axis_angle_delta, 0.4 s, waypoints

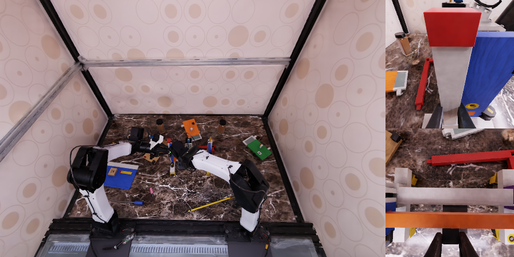R 304 -34 102, 47 2 -88, 3 -100 -1, 20. L 355 79 133, 3 -97 -26, -100 -3 0, 20. Camera -121 -72 885, 64 2 -77, 2 -100 -1

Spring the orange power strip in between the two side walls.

right position: -0.1 -1.3 0.1; rotation: -0.72 -0.37 -0.59 1.1; gripper: 0.0
left position: 0.0 0.0 0.0; gripper: 0.0
